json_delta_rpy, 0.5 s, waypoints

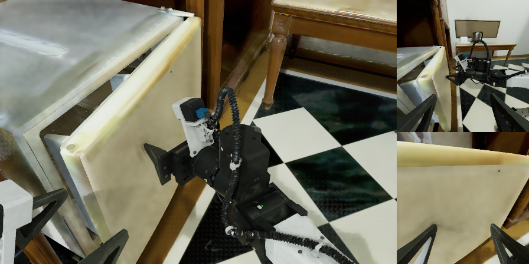R 296 108 349, 62 78 -8, 78 -62 -1, 93. L 52 141 454, 91 -42 -4, -42 -91 0, 91. Camera -99 -4 744, 72 11 -69, 14 -99 0

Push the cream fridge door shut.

{"right": {"position": {"x": 17.6, "y": 33.7, "z": 17.4}, "rotation": {"roll": 2.5, "pitch": -2.7, "yaw": -4.2}, "grip": 1.00}, "left": {"position": {"x": -0.2, "y": 0.2, "z": 0.0}, "rotation": {"roll": 0.1, "pitch": 0.0, "yaw": -0.3}, "grip": 0.98}}
